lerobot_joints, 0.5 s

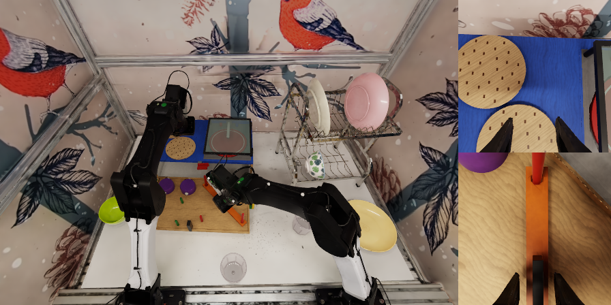R joints 52 124 94 -36 5 9, 324 88 56, 31 27 -91, 66 -75 1, 33. L joints -9 130 138 -64 -4 -6, 554 237 222, 55 0 -83, -2 -100 -1, 44. Camera -48 61 797, 64 0 -77, -1 -100 -1
{"right_j1.pos": 52.2, "right_j2.pos": 123.9, "right_j3.pos": 94.3, "right_j4.pos": -36.1, "right_j5.pos": 5.1, "right_j6.pos": 8.7, "right_grip.pos": 36, "left_j1.pos": -8.5, "left_j2.pos": 129.8, "left_j3.pos": 138.2, "left_j4.pos": -64.3, "left_j5.pos": -3.6, "left_j6.pos": -5.9, "left_grip.pos": 48}

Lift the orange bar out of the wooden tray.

{"right_j1.pos": 52.2, "right_j2.pos": 123.9, "right_j3.pos": 94.0, "right_j4.pos": -35.6, "right_j5.pos": 5.0, "right_j6.pos": 8.6, "right_grip.pos": 27, "left_j1.pos": -8.5, "left_j2.pos": 129.8, "left_j3.pos": 138.2, "left_j4.pos": -64.3, "left_j5.pos": -3.6, "left_j6.pos": -5.9, "left_grip.pos": 49}
